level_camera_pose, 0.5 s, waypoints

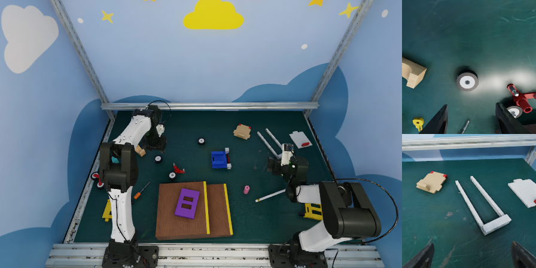R 350 814 509, 0 45 89, 100 1 -1, 92. L -218 812 556, 0 100 5, 98 1 -19, 55. Camera 892, -1 78 63, 100 1 0
R587704377500545589600501499092 L445703389500600505598501481055

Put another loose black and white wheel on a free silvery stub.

R587704377500545590600501499092 L444708389500600500598500482055
